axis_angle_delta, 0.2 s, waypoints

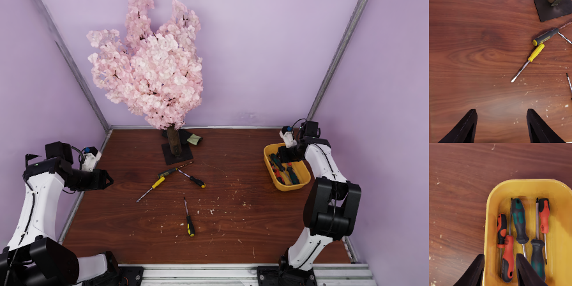R 432 -349 143, 49 20 -85, 21 -97 -11, 34. L 274 363 191, 42 -16 -89, -1 -98 18, 55. Camera -125 -54 860, 66 0 -75, 0 -100 0

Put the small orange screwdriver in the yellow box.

right position: -0.6 0.2 0.4; rotation: -0.06 -1.00 0.07 0.8; gripper: 3.3
left position: 0.0 0.0 0.0; rotation: 0.29 0.16 0.94 0.4; gripper: 5.6
